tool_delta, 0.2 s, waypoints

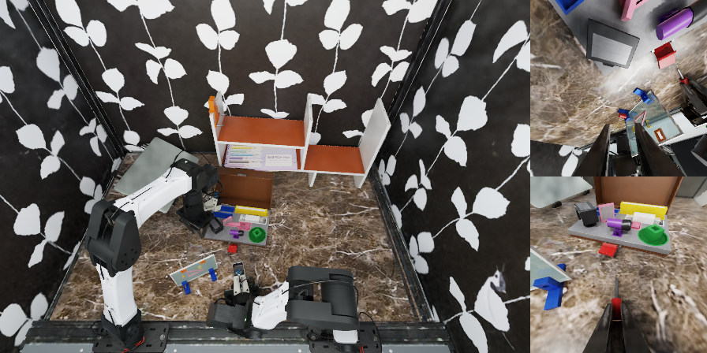R -67 866 300, -15 49 86, 98 0 18, 12. L -206 772 410, -3 97 -24, 83 -11 -55, 34. Camera 882, 1 76 65, 100 -2 0

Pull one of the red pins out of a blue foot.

R497501500500498499488 L463491512489490458499
